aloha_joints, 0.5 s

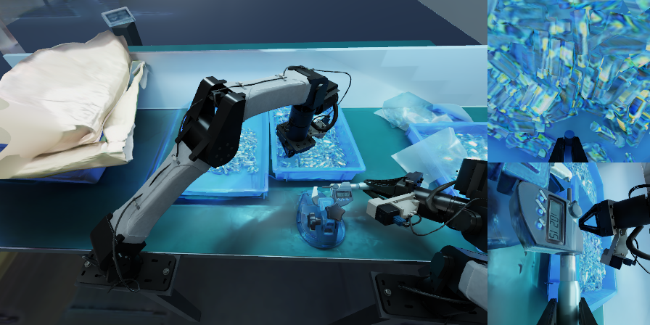R joints -14 45 5 -3 -56 -109, 208 -218 88, 59 71 -39, 49 6 87, 18. L joints -47 151 139 -77 -6 11, 360 -49 25, 9 6 -99, -84 -53 -11, 9. Camera -121 28 542, 64 9 -76, 9 -99 -4
[-0.818, 2.638, 2.427, -1.339, -0.106, 0.191, 0.10, -0.242, 0.794, 0.079, -0.050, -0.979, -1.896, 0.20]

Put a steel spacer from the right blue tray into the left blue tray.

[-0.954, 2.295, 2.262, -1.354, -0.109, -0.378, 0.00, -0.243, 0.794, 0.079, -0.050, -0.979, -1.896, 0.16]
